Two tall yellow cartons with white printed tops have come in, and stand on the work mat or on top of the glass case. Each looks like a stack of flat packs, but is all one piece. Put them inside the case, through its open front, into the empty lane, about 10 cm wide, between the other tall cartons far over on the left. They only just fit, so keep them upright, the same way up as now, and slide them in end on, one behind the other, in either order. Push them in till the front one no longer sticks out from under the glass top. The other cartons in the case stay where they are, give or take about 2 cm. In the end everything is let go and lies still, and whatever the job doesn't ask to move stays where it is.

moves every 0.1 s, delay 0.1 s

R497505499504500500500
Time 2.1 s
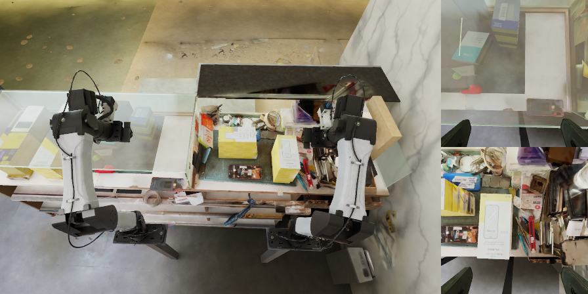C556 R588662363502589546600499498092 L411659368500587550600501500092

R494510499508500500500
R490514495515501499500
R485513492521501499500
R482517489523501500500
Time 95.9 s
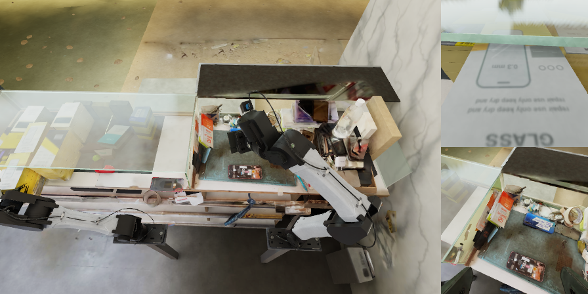C556 R521648362475564573595499532091 L291710341491538592600501509078

L517510531506507492490
L517511531506507492490
L516511531506507492490
L516512532506507492490
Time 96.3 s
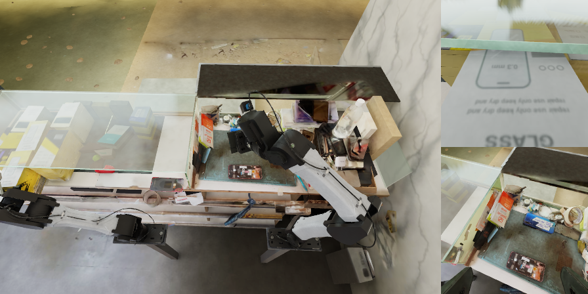C556 R521648362475564573595499532091 L291710343491540591600502509077

L515512533506507493490
L516512531506507493490
L516512528507507493490
L517512524507507492490
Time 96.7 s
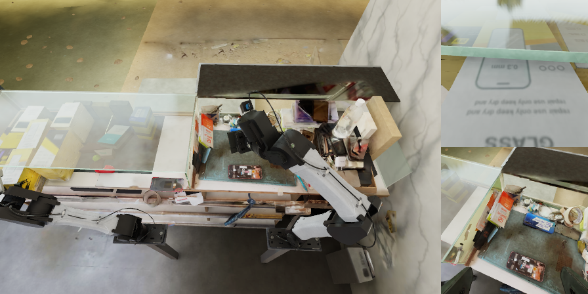C556 R521648362475564573595499532091 L291710346492541591600502508077

L517512523507507492490
L517512523507507493490
L517511523507507493490
L517512523507507493490
L517512523507507493490
L517512523507507492490
L517512523507507492490
L517511523507507493490
L517512523508507493490
L517512523508507493490
L517512523508507492490
L517512522508507492490
L517512522508507493490
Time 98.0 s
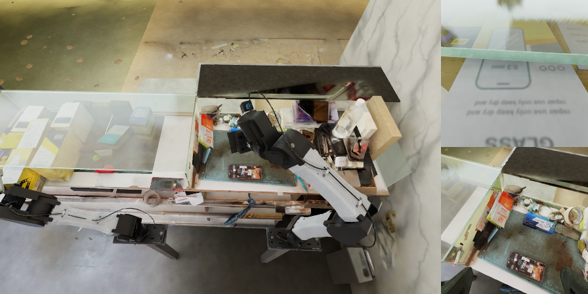C556 R521648362475564573595499532091 L291710346492541591600502508077

L512508515505505495516
L507504508503503497516
L504502501503501497514
L505500495506501495500
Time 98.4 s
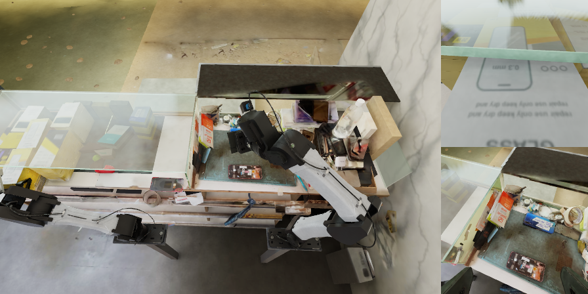C556 R521648362475564573595499532091 L290710346490544589599503510091

L507496489509501494500
L508494484510501494500
L508495479510502495500
L508494479511502497500
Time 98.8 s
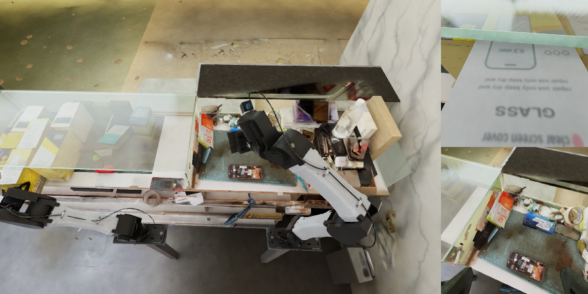C556 R521648362475564573595499532091 L290710339489547587599499513092

L507497491511504499500
L509502494512504497500
L509502495512504497500
L509504494512503496500
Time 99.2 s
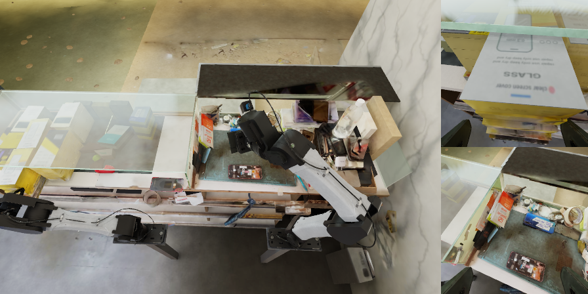C556 R521648362475564573595499532091 L290707333487548587599503513092

L508506498513503495500
L508506500513503495500
L508506502513503494500
L508506501513503494500
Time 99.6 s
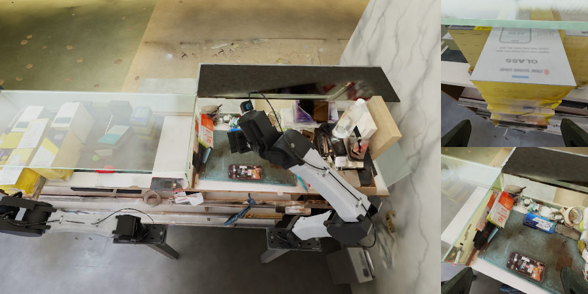C556 R521648362475564573595499532091 L290707329486548587599504513092

L507507500513502494500
L506507500513502495500
L507506501514502494500
L507506504514502494500
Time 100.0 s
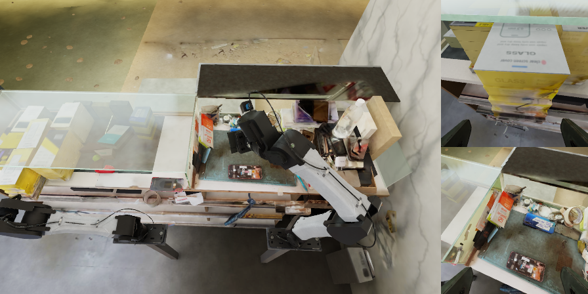C556 R521648362475564573595499532091 L291707326486548586599504514092

L506506507514502495500
L506506509514503494500
L507506510514503493500
L506506510514502494500
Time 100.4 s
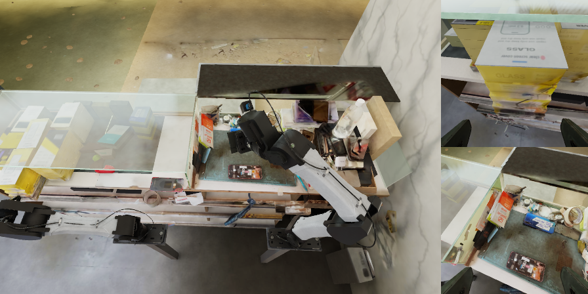C556 R521648362475564573595499532091 L291707325486549586599504513092

L506506510514502494500
L508506510514502493500
L508506510514502493500
L508506510514502493500
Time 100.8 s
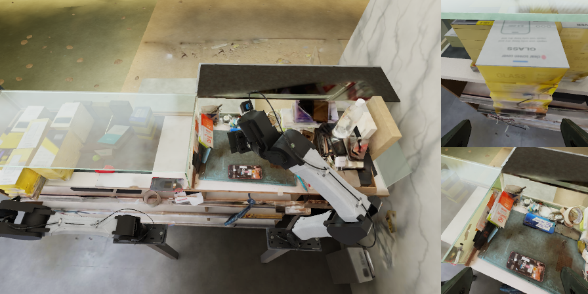C556 R521648362475564573595499532091 L290707325486549586599505513092

L508506510514502493500
L508506510514502493500
L508506510514502493500
L508506510513502493500
L507503509512502494500
L505497507510501497500
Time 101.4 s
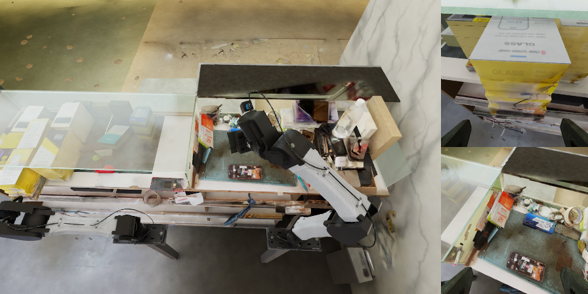C556 R521648362475564573595499532091 L292711326489546588599500513092

L503491507509501499500
L503490506509501499500
L501488506509501500500
L501488506508501500500
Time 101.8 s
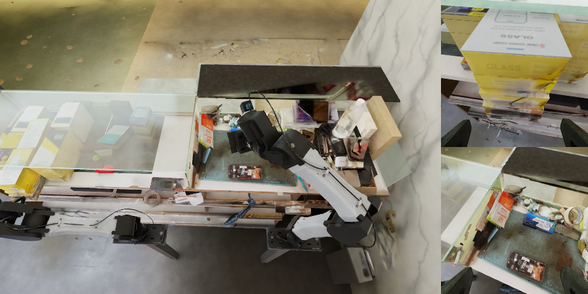C556 R521648362475564573595499532091 L292711326490545589599498512092

L500489506508500500500
L500489505508500501500
L501489505508500500500
L502488506508501500500
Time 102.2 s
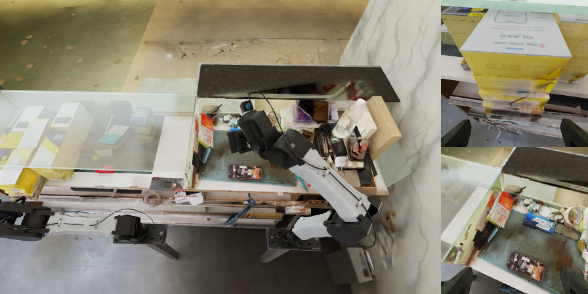C556 R521648362475564573595499532091 L292712326490545589599498512092

L501487505508501500500
L501487505508500500500
L499486505508500501500
L499487505508500501500
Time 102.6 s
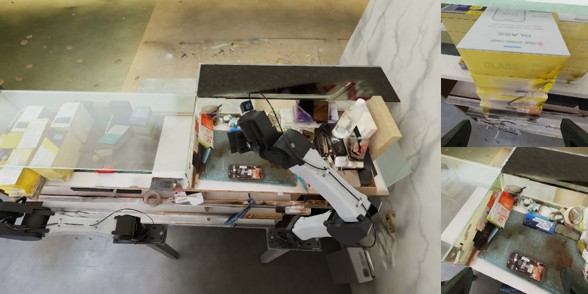C556 R521648362475564573595499532091 L293712326490545589599498512092

L500487505508500500500
L500487506508500500500
L500487506508500500460
L500487505508500500460
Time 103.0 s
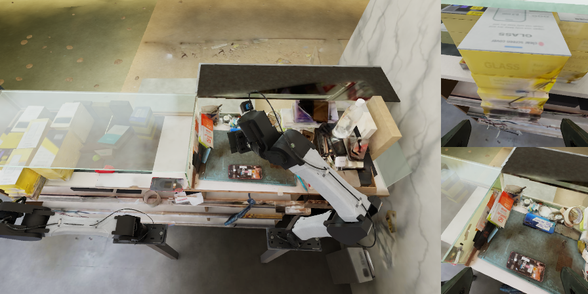C556 R521648362475564573595499532091 L292712326490545589599498512071

L501487505508500500460
L501487505508500500478
L501487505508500500489
L501486505508500500500
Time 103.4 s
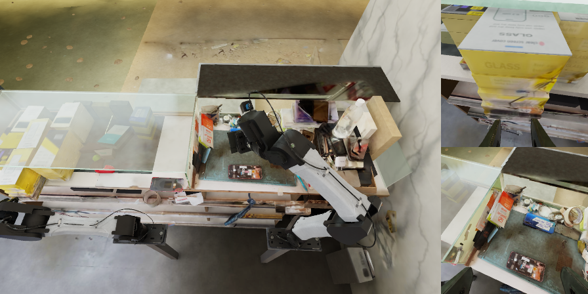C556 R521648362475564573595499532091 L292712326490545589599498512031

L501486505508500500500
L501487505507500500500
L502490510506500497500
L503492516506499494500
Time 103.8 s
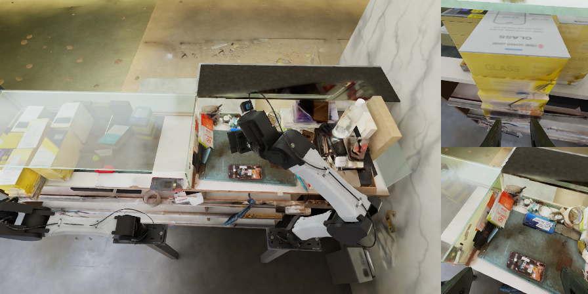C556 R521648362475564573595499532091 L292711327490543590599498512031

L501492524506500496500
L501490529506502497500
L503484537506504499500
L503483539505505500500
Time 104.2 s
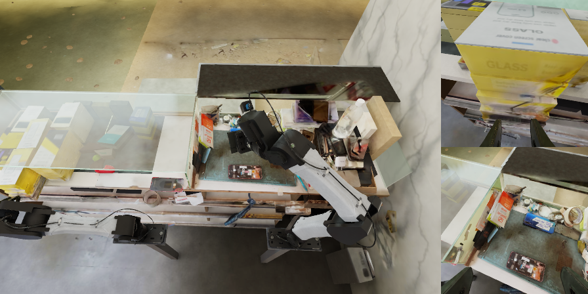C556 R521648362475564573595499532091 L291714331490543590599496513031

L504483538505504500500
L506483538505504499500
L509484543505506498500
L512482548505507498500
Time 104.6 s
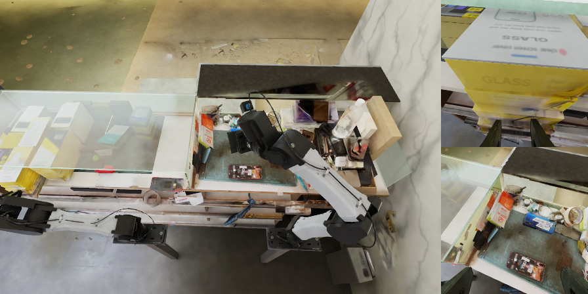C556 R521648362475564573595499532091 L290715336490543590599496512031

L511481550505508500500
L511481550505507500500
L511481547505507499500
L512482545505506498500
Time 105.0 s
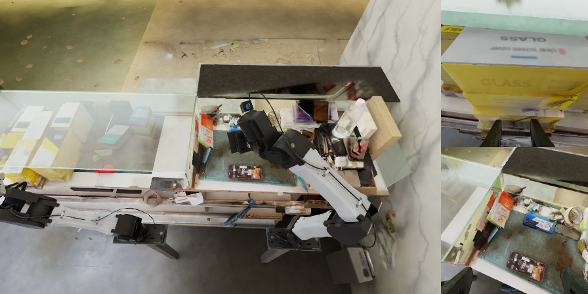C556 R521648362475564573595499532091 L290715346494543590600497508031

L511482544505506499500
L511483545505506499500
L512483544505506498500
L512483543505506498500
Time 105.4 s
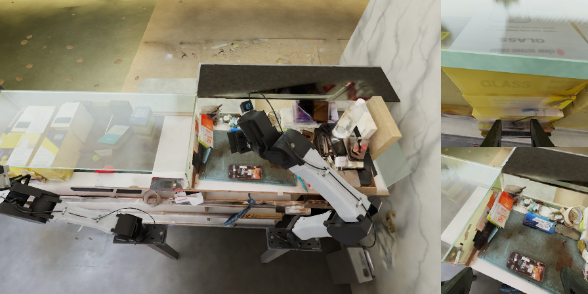C556 R521648362475564573595499532091 L291714355496543590600497506031

L509483535506506500500
L507483527506505501500
L504483514506504503500
L502483504506504503500
